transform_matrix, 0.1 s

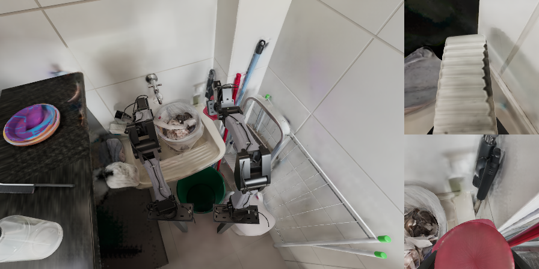R 474 -44 237, 76 20 -62, 26 -97 0, 62. L 407 433 85, 1 79 -62, 100 -3 -2, 40. Camera -150 3 939, 53 1 -85, 3 -100 0
right matrix: 0.597 0.258 0.759 0.474 0.159 -0.966 0.203 -0.044 0.786 0.000 -0.618 0.237; gripper: 0.062
left matrix: 0.036 0.999 0.008 0.407 0.617 -0.029 0.786 0.433 0.786 -0.023 -0.618 0.085; gripper: 0.040

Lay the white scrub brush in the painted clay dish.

right matrix: 0.598 0.258 0.759 0.473 0.159 -0.966 0.202 -0.044 0.785 0.000 -0.619 0.237; gripper: 0.021
left matrix: 0.029 0.999 0.023 0.410 0.616 -0.036 0.787 0.430 0.787 -0.008 -0.617 0.095; gripper: 0.035
